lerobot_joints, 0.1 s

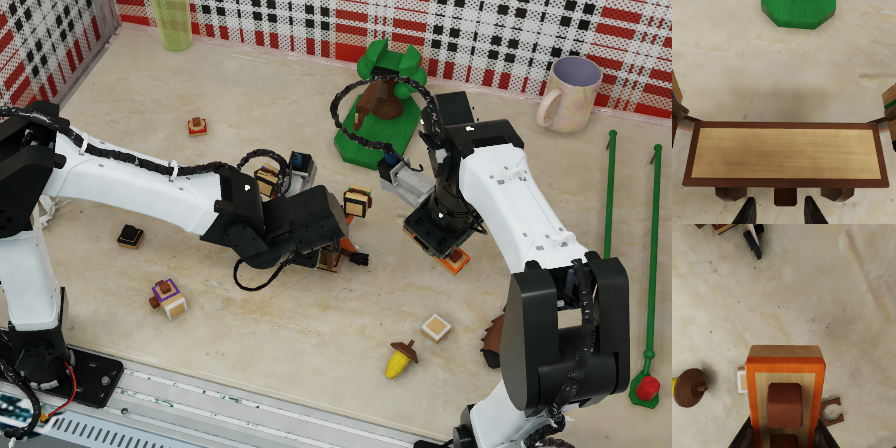R joints 26 78 68 -65 -1 -35, 251 -179 154, 23 12 -97, 86 -49 14, 31. L joints -65 97 64 -34 -40 -57, 252 16 107, 71 -1 -70, 0 -100 1, 30. Camera -397 -216 952, 62 17 -77, 27 -96 0
{"right_j1.pos": 26.1, "right_j2.pos": 78.3, "right_j3.pos": 68.0, "right_j4.pos": -64.6, "right_j5.pos": -0.9, "right_j6.pos": -34.7, "right_grip.pos": 33, "left_j1.pos": -65.1, "left_j2.pos": 96.6, "left_j3.pos": 64.0, "left_j4.pos": -34.0, "left_j5.pos": -39.9, "left_j6.pos": -57.0, "left_grip.pos": 32}

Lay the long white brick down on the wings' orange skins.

{"right_j1.pos": 26.1, "right_j2.pos": 78.3, "right_j3.pos": 68.0, "right_j4.pos": -64.6, "right_j5.pos": -0.9, "right_j6.pos": -34.7, "right_grip.pos": 0, "left_j1.pos": -64.4, "left_j2.pos": 97.5, "left_j3.pos": 63.5, "left_j4.pos": -31.7, "left_j5.pos": -38.8, "left_j6.pos": -54.9, "left_grip.pos": 31}
